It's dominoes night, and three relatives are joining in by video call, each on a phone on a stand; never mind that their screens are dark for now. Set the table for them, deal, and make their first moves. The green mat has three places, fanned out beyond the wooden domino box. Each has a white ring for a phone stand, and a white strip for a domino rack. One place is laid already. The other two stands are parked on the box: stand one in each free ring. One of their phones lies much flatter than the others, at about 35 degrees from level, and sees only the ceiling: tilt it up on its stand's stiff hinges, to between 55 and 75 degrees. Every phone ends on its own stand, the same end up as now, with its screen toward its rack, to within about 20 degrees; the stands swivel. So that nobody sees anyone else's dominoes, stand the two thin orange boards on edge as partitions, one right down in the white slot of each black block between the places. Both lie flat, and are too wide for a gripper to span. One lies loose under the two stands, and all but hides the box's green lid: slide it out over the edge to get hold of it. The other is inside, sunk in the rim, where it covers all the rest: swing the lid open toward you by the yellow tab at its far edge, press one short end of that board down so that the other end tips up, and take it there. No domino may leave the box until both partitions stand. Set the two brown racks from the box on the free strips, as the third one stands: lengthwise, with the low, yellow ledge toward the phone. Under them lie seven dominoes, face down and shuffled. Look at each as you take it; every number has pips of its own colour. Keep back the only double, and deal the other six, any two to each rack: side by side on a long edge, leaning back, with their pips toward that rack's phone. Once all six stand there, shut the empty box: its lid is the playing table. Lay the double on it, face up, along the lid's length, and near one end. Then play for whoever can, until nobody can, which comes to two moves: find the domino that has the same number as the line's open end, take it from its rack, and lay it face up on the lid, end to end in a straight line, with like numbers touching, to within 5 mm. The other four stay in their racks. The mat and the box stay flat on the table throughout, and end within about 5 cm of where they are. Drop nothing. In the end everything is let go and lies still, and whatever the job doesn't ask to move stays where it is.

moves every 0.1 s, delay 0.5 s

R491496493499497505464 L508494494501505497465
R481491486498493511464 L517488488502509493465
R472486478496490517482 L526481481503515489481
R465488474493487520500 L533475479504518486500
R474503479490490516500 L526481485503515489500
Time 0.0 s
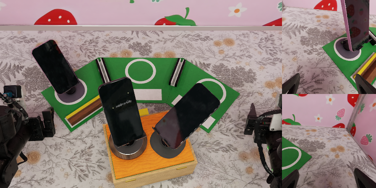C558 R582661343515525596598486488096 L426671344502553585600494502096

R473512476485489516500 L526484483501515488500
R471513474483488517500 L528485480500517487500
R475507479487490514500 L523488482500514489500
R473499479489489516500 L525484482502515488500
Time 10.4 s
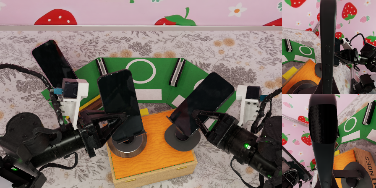C558 R528641328429522567544588518008 L489631321589505545539440430008

R515462535525492502493 L501481538506500498493
R515465535525492501493 L502484538507501498493
R515467535525492500493 L503484537507501498493
R516468535525492499493 L502485538508500498493
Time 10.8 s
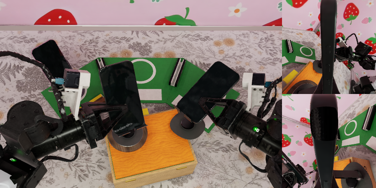C558 R534642337426518565539590519008 L489628327588506547541439432008

R515465535527491499493 L503484538509500498493
R514464534528490498493 L503484537510500498493
R515469533528490497493 L504487538510499497493
R515474532527490496493 L504490538511499497493
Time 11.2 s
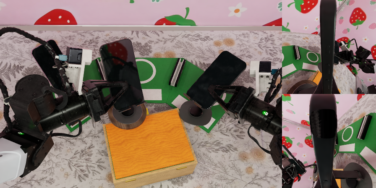C558 R541647348425517564537591518008 L489630341586509550545438435008

R514477530526491496493 L504489538512498496493
R513482528525491496493 L504489539513497496493
R512486527525491495493 L504487539514497495493
R511487526525491495493 L504485538515497494493
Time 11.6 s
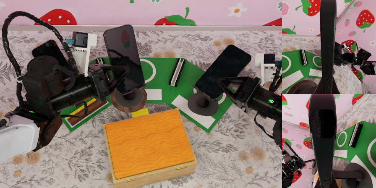C558 R548651358422515561535591521008 L490633353584511553547438437008

R508487521524492495493 L504488538515497494493
R506486516524493495493 L504490538515496494493
R503483512524494495493 L505490536515496494493
R501477511523494495493 L504491533515497493493
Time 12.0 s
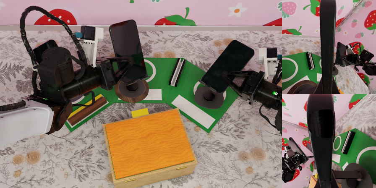C558 R553658366420514558534591525008 L492641365582512555550438440008

R501476510521496496493 L504489528514497493493
R502476509519497496493 L504487524514498493493
R502476509518498496493 L503483520513499494493
R502476509517498496493 L503477514513500494493
